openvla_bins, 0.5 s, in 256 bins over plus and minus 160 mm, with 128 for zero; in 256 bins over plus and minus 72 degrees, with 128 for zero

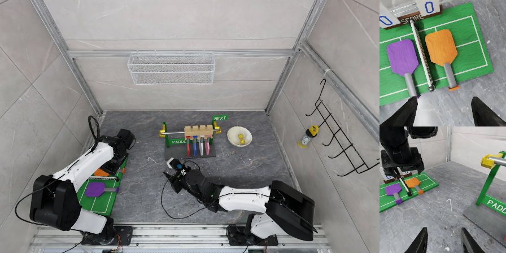R -88 191 774, -74 -30 60, 64 -60 48, 43. L -362 182 845, -45 43 78, 34 -72 60, 69. Camera 890, 0 -64 -77

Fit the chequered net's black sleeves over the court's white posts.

128 128 128 128 128 128 119 127 127 129 128 128 128 189
